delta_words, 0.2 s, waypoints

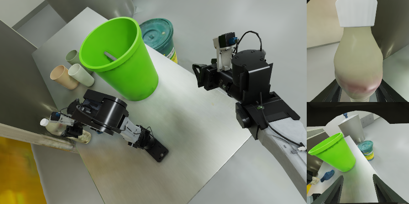R 30 424 340, -46 26 85, 87 35 36, 69. L -630 544 231, -97 13 -18, -17 4 98, 64. Camera 707, -29 84 46, 95 32 0

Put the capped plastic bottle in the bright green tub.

R right 0 tipaway 0 open 1 L right 6 up 68 away 15 tipaway 5 cw 1 tipleft 7 close 14
